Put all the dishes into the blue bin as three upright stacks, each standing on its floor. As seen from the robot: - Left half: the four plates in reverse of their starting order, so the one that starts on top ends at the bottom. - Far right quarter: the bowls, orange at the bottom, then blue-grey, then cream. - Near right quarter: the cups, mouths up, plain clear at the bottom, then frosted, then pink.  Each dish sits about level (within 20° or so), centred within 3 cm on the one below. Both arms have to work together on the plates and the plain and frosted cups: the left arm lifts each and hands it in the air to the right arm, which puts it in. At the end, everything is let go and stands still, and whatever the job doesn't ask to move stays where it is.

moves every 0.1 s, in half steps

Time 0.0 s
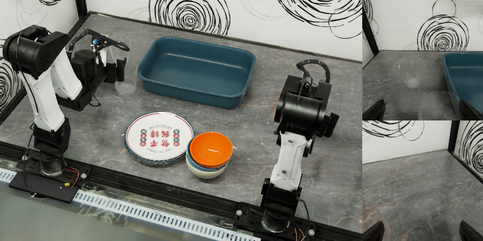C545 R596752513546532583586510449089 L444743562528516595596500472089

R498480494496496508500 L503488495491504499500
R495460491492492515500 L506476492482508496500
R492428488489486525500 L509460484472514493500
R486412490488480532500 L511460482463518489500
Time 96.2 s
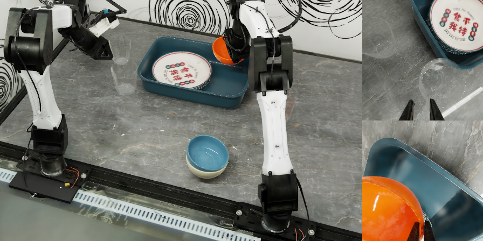C545 R540746559497596528522528407005 L442744564550580533568488428020

R510518522496504501500
R509506520
R507500515501502502500
R508494512
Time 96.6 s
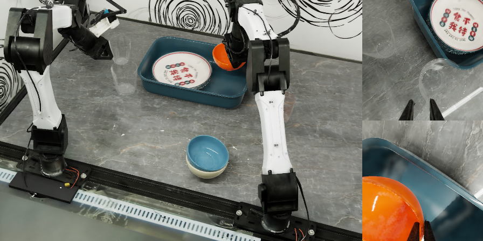C545 R541751560497597523522523405005 L442744564550580533568488428020

R507496515503502501500
R507502515
R507506515501502502500
R506506513
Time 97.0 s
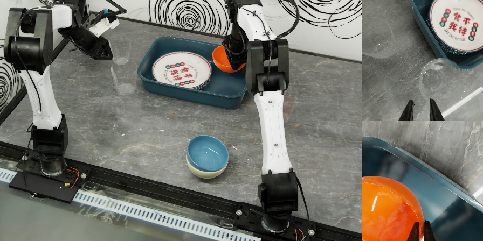C545 R541753560497598521522521405005 L442744564550580533568488428020

R507498515
R507490515505502503500
R507486515505502503500
R507486515505502503500
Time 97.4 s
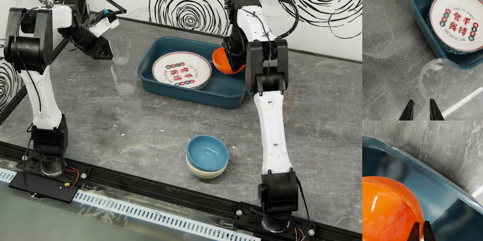C545 R541754560497598520522520405005 L442744564550580533568488428020

R508486512507502502500
R508486512507502502500
R506486511507502502500
R503486509505502503500
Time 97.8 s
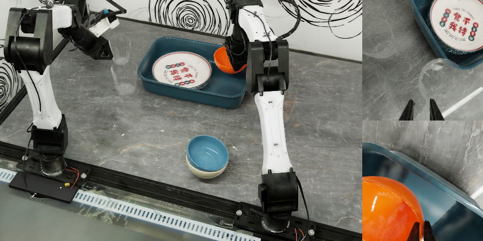C545 R542754561498598521521521404005 L442744564550580533568488428020

R499488509
R496488508
R495494504
R496498501
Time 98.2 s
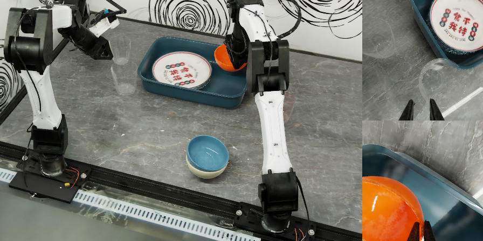C545 R542753562497597522521522405005 L442744564550580533568488428020

R496498501
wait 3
R501516502497500499500
R500536500493500498500
R500550500491500499500
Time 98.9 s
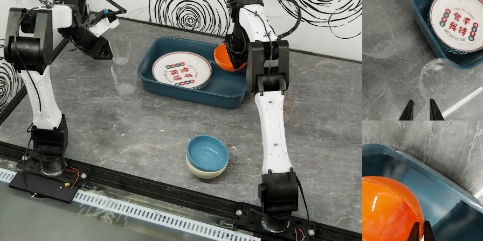C545 R542753562497597522520523405005 L442744564550580533568488428020

R501562497489500498500
R501560496490500497500
R503554495493500498500
R502542493493500498500
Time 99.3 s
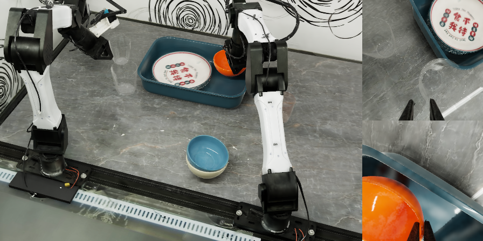C545 R542759562497598520520520404005 L442744564550580533568488428020

R504532492493500498500
R502522493
R502522493
R501522491495500497514
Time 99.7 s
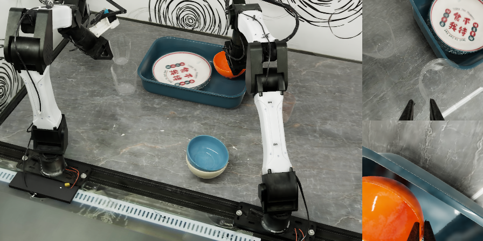C545 R542760563497598521520521404007 L442744564550580533568488428020

R501522491493500498512
R502522489493500498508
R504522486491500499500
R504522486491500499500
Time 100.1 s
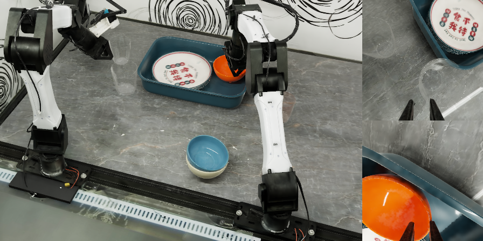C545 R542760563497598521520521404017 L442744564550580533568488428020

R504518488493500498500
R503496484493498498500
R502472482
R502436470500482494500
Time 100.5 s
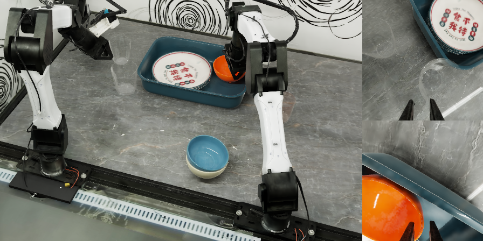C545 R542761561497599517521517404017 L442744564550580533568488428020

R501408460506468487500
R492410439511458483500
R481402426518450483500
R476410449521458487500
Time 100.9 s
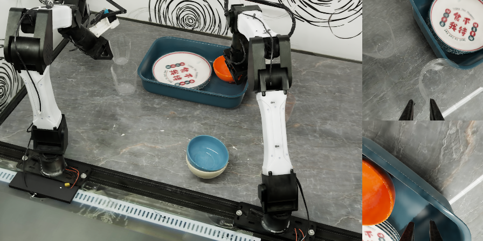C545 R541756548501599512538511408017 L442744564550580533568488428020

R468426462526458489500
R470450462525460487500
R474466450519462487500
R468456450521460489500
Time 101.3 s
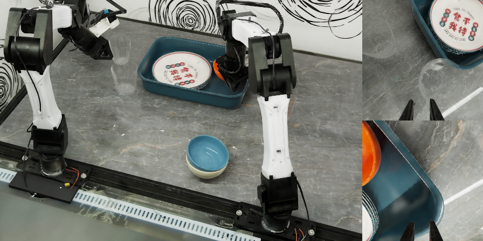C545 R537754537503599515555511417017 L442744564550580533568488428020

R466446455528458488500
R471448457526462489500
R469450453526460489500
R469454453524460490500
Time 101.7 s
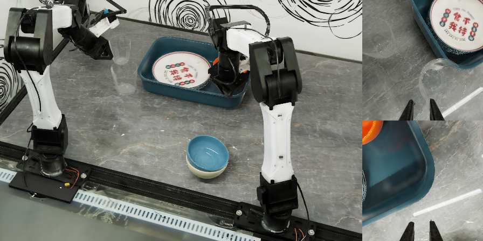C545 R532752526504598521570512430017 L442744564550580533568488428020

R471460453522462490500
R468460450521462489500
R467462448521460489500
R471464451520464489500
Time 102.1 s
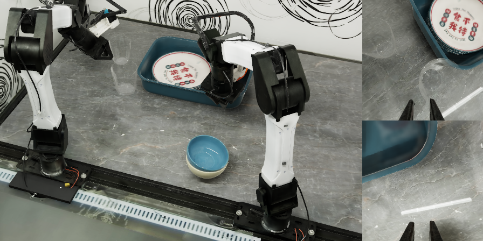C545 R527751514505597525583510446017 L442744564550580533568488428020

R471464446520462491500
R471464444522462490500
R473468446520464491500
R469466445520464489505
